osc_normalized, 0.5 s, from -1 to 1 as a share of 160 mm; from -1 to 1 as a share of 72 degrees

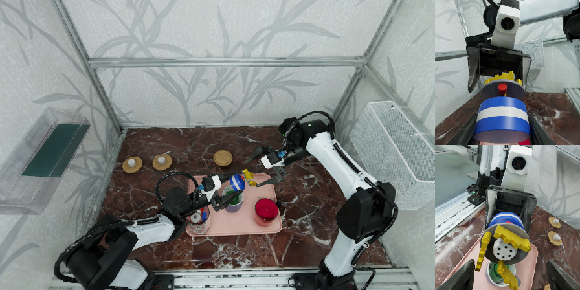R 271 -61 282, -27 87 -41, 85 41 33, 75. L 242 -1 264, 31 -93 21, -93 -35 -16, 54. Camera -116 57 889, 64 -1 -77, -1 -100 0

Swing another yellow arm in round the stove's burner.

[0.011, -0.018, 0.008, 0.000, 0.000, 0.000, -0.58, 0.001, 0.000, -0.003, 0.001, -0.003, -0.008, 0.73]
